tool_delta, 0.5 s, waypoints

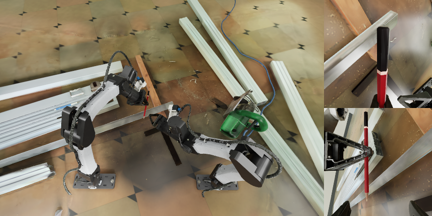R -36 777 425, -66 34 67, 51 86 6, 72. L -83 770 512, 56 83 6, 82 -54 -21, 7. Camera 932, 0 85 53, 100 0 0

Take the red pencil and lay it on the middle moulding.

R557554362447489473521 L526369448528478552493
